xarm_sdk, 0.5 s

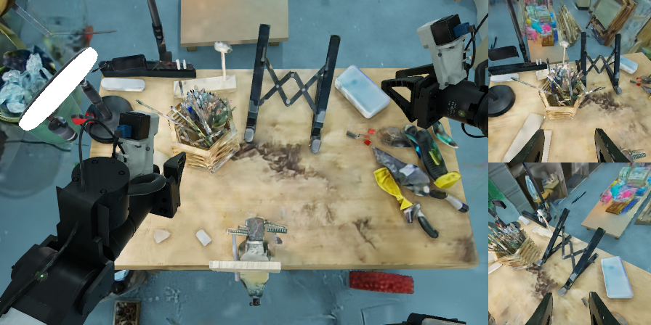R 404 -250 255, 67 55 -50, 53 -82 -19, 36. L 305 120 252, 78 -35 -51, -35 -93 11, 50. Camera 65 22 816, 37 -3 -93, -8 -100 0
right.set_servo_cartesian([404.3, -250.2, 254.9, -159.0, -57.4, 14.9])
right.set_gripper_position(332)
left.set_servo_cartesian([305.4, 119.8, 252.2, 167.7, -58.4, -9.9])
left.set_gripper_position(460)

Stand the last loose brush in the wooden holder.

right.set_servo_cartesian([404.4, -250.1, 254.9, -159.0, -57.4, 14.8])
right.set_gripper_position(333)
left.set_servo_cartesian([304.1, 119.7, 268.7, 166.9, -60.2, -9.8])
left.set_gripper_position(463)
